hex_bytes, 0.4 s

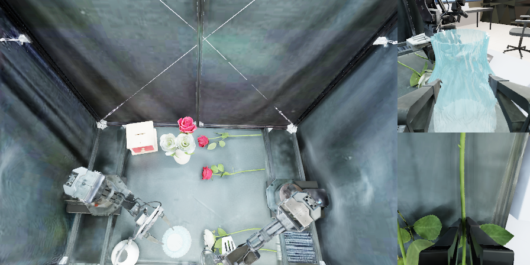R 176 1111 -81, 14 99 2, 14 0 -99, 3. L -120 1003 -6, 80 2 -61, -61 1 -80, 61. Camera 1149, 2 90 44, 100 -2 0

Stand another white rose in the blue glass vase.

8467EB5B48167DE810FFF800800800800800800000
